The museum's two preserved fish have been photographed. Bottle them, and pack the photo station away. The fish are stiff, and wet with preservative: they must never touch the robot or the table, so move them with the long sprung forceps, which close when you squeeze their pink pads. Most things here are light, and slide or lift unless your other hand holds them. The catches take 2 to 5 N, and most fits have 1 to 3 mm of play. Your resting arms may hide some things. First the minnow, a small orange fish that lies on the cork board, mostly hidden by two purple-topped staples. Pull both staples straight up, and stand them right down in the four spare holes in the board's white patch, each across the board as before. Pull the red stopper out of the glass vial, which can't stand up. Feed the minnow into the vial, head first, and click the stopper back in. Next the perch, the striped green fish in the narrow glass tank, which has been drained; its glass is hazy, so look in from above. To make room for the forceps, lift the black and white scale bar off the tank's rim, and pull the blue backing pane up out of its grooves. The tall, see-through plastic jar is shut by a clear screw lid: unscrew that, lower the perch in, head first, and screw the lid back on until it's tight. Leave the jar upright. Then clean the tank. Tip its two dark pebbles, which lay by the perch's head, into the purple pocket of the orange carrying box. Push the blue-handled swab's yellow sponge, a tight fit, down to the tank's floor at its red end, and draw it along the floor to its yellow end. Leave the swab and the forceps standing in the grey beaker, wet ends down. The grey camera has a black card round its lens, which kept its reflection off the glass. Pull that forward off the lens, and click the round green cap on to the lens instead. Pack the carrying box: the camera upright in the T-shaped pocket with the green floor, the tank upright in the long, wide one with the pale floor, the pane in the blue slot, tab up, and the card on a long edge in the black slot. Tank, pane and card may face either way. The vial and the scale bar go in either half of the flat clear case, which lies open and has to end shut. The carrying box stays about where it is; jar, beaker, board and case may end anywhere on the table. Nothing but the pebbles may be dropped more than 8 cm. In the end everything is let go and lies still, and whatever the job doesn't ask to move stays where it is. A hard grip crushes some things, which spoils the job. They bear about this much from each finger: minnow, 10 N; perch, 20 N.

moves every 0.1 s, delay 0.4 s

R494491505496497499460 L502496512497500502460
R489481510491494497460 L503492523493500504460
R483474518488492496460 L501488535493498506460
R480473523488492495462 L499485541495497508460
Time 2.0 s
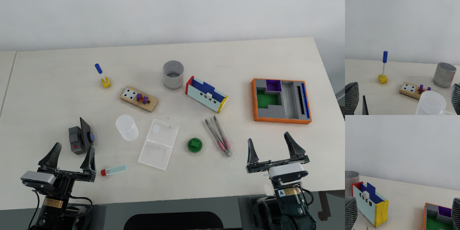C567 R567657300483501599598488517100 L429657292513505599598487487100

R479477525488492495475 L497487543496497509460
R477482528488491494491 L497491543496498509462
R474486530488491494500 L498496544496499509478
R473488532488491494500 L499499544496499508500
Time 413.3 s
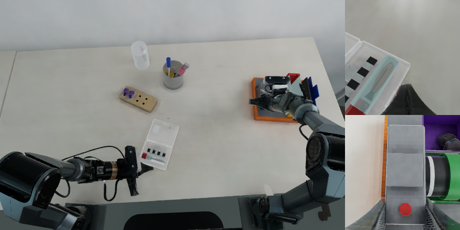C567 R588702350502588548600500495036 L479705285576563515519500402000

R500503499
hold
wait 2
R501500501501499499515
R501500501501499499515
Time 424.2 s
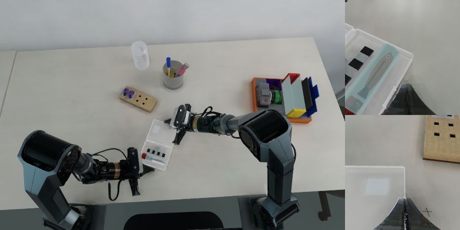C567 R491711332421555526530499595002 L479713286577563513517500402000

R499484495522500490499
R499484494521500491499
R499489495515499493499
R499491495513499494499
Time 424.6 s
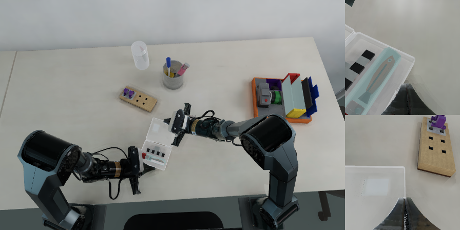C567 R490706331424553537530478593002 L479713287577563513517500401000

R499492495513499494499
R499491493513499494499
R499493494510499495499
R499494494510499495499
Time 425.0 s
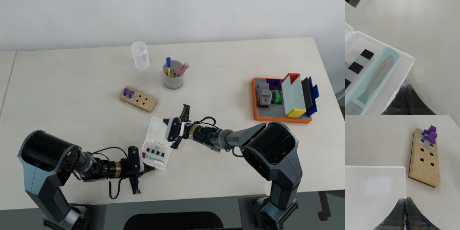C567 R490702330428549548528457586002 L479713287576563513517500401000

R499494494510499495499
R499493493511500495499
R500496495508499496499
R500498496504499497540
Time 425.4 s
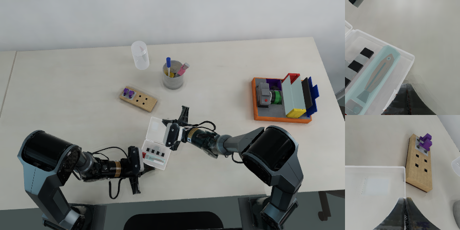C567 R489699329430546554526446580002 L479713287576564513517500401000

R500500497502499498540
R500500498501500499531
R499499499500500500510
hold
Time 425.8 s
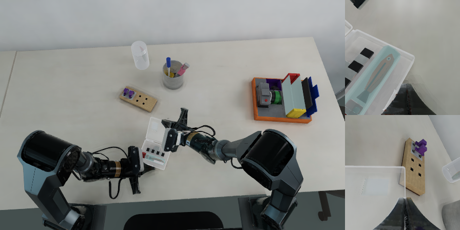C567 R489697328431543559523437574007 L479713287576564513517500401000

hold
hold
hold
hold
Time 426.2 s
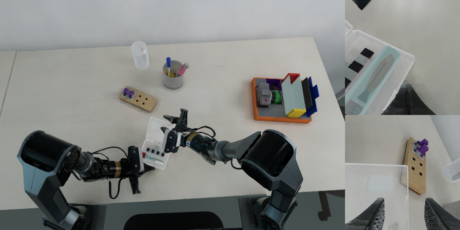C567 R489698327431543559522435573043 L479713287576564513517500401000

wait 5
R500500500495500502500
R500501500490500504500
R499502500484499506500
R498501501481499507500
R498501501480500507500
R498501501479500507500
R498501501479500507500
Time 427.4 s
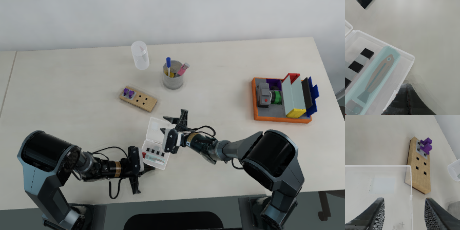C567 R489698326430546555524442578043 L479713287576564513517500401000

R498501501478499508500
R498504501479499508500
R498507500479499508500
R499510499481499506500
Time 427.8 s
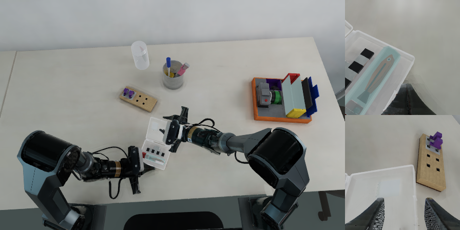C567 R488699326427552544527464589043 L479713287576564513517500401000

R498511498483500506500
R496507492490499504500
R494504488495499502500
R493495485
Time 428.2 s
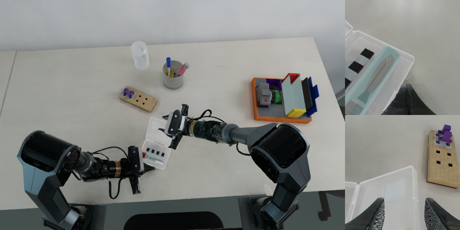C567 R488700326423555531529488595043 L479713287576564513517500401000

R493487482
R493483476
R493483473
R493486471
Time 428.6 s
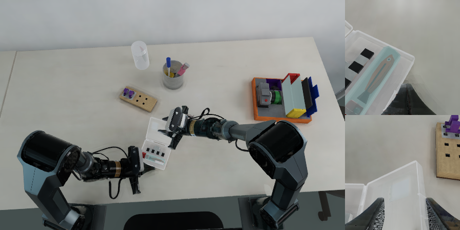C567 R487701325421556526530499595043 L479713287576564513516500401000

R493488472
R492492471 L492492493
R492495471 L484485485
R492499473 L477479477
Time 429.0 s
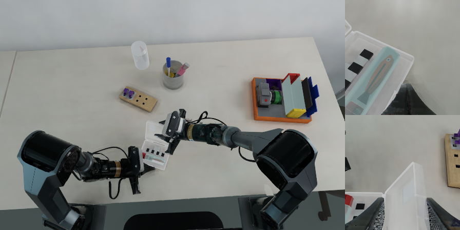C567 R484694317420555525529499596043 L479713287576564513516500401000

R493502476 L473479471
R494504480 L475483473498500502500
R495507481 L475483472498500503500
R494509481 L474482472498500503500
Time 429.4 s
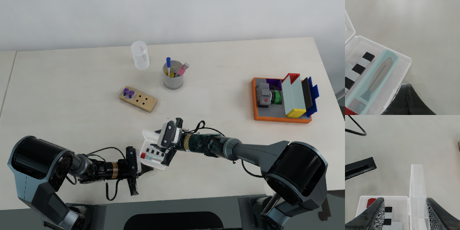C567 R481691307420555524529501596043 L477709285577562514517502401000

R495509483 L476485475497500503500
R495514483 L484494481497501503500
R494520481 L493500489497500502500
R494527481 L498501495
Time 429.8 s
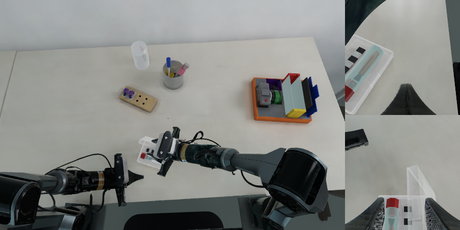C567 R479692300420556524529501596043 L470700277578561515517502402000

R494530483
R498531489
R501531492500500498500
R503522496
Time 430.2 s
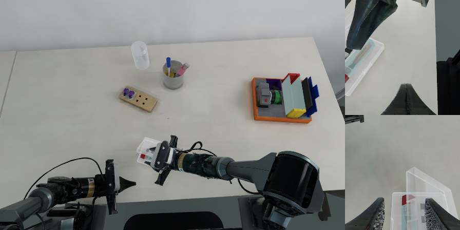C567 R477696293421556524529501596043 L465697271576563513517501401000

R505519497499500496500
R507517498499500495500
R509518498499500494500
R509518498499500494500
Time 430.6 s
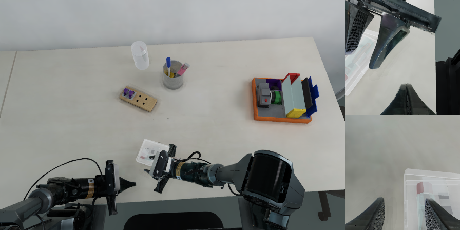C567 R476705289421557524530501596043 L465697271576563513517500401000

R510520497498500493500
R512523497498500493500
R513525496497500492500
R514527496497500491500
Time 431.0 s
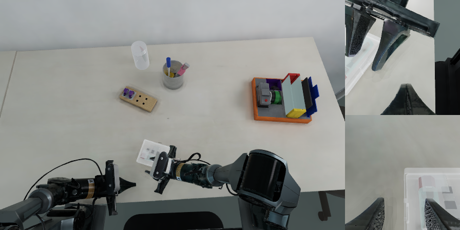C567 R477707289422558524529501596043 L465697271576563513517500401000

R516530495496500489500
R517530495496501489500
R517530495496501489500
R516529495496501490500
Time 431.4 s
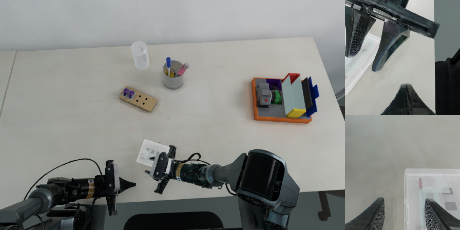C567 R476707289422557524529500596043 L465697271576563513517500401000

R516529495496500490500
R516529495496500489500
R516529495496500489500
R516529495496501489500
R517529495496501489500
R517529496496501489500
R511516497497500493500 L497499511503497501540
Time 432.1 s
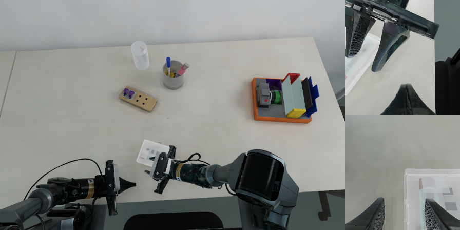C567 R476707289421557524529500596043 L465697271576563513517500401000

R505504498499500497500 L495498522507493502540
R507493498499500498500 L490496535511489504539
R508481498499500499500 L486494546514485505519
R506482498 L488495538512488504506
R510477501501501500500 L486493538512487504500
R517473505502503500500 L483491541513485505500
R516479506501503499500 L485492535510487504500
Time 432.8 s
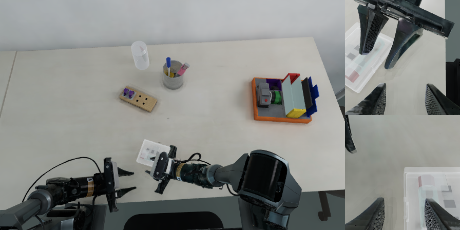C567 R477705288422558524530501596043 L464697276574564522523506403046

R519483516501506499507 L484492533509488504500
R523486524502509499507 L483491531509488504500
R527484530502511499500 L481489533510487505500
R521490523502508499500 L485491526508490504500
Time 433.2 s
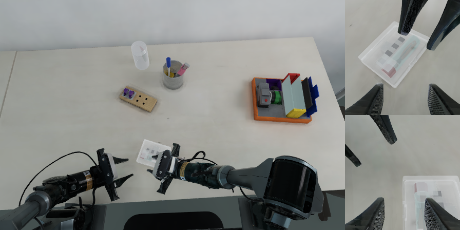C567 R480696288422557525531500595043 L460695286567563539536518408049

R522491524502509498500 L484490525507489503500
R525491527502510498500 L482489526507488503500
R530488532502512498500 L478487530508486504500
R523492523502509499500 L483490524507490503500
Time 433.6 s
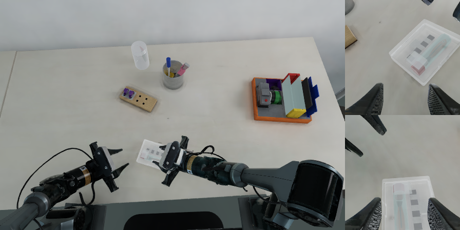C567 R486690295424556533540500592050 L455693294560562551545527415049

R524493522502510499500 L481489522507489503500
R528492524502511498500 L479487523507488503500
R534490529501513498500 L476485525507486504500
R526493521501509498500 L481488521505489503500
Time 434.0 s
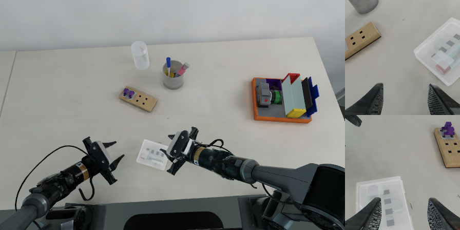C567 R493686304429556542550498587050 L450690300552560561553533422049

R527493519501509499500 L480487519505488503500
R530492521501511499500 L478486518506487502500
R534491522501512499500 L476484519506486502500
R528494517501509498500 L479487516505489502500
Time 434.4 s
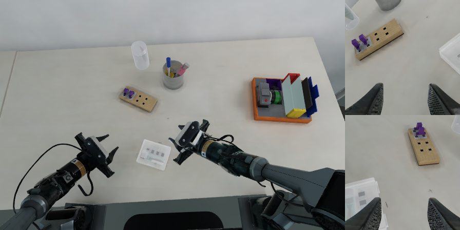C567 R501683312435555552560497580050 L445687305543557570560540431049

R524495513500508499500 L481488514504490502500
R521496511500507499500 L483489512503491502500
R520497510500506499500 L484489511503492501500
R517498508500505499500 L486490510502492501500
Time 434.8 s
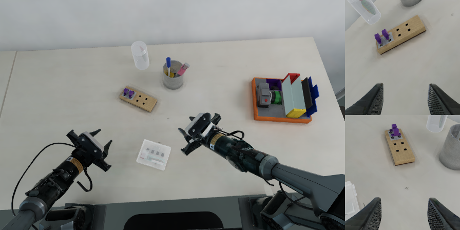C567 R510679319441555559569496572050 L439684309533554577567544441049

R515498506500505499500 L488491508502494501500
R512499505500504499500 L489492507502494501500
R511500505501503498500 L491493507502495500500
R511500505500503499500 L491493507502495500500
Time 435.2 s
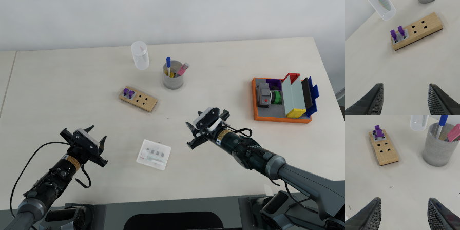C567 R516677323446555564574496567050 L434682311526552581571547447049

R511499505500503499500 L491492507502495501500
R510500504 L492493507502495501500
R507500503 L493494506501496501500
R504501502 L496495505
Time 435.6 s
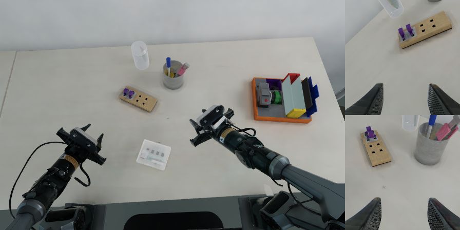C567 R519676324448555566577496564050 L432680312522552583573547451049

R503501501 L498495504
R502501501 L498495504
R502501501 L498495504
R502501501 L499496503
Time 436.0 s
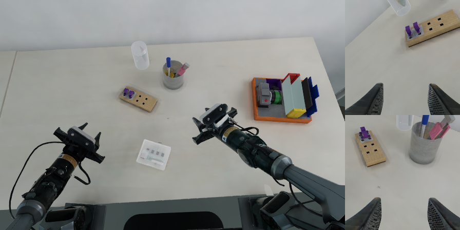C567 R521676325450555567579496562050 L430680313518551584575548454049

R502501501 L499498501
hold
hold
hold
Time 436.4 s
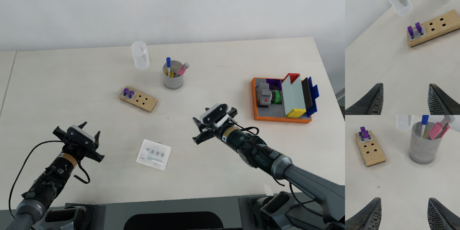C567 R521676325450555567579496562050 L430679314517551584575549455049

hold
hold
hold
hold
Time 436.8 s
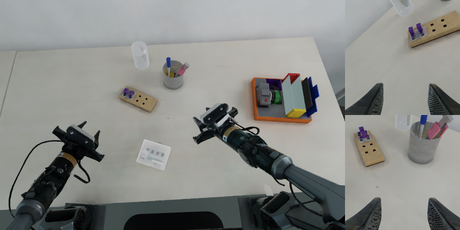C567 R522676326450555567579496561050 L430678314517551584576548456049

hold
hold
hold
hold
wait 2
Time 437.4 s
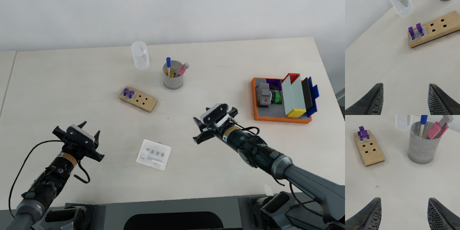C567 R522676326450555567579496562050 L430678314517551584575548456049

hold
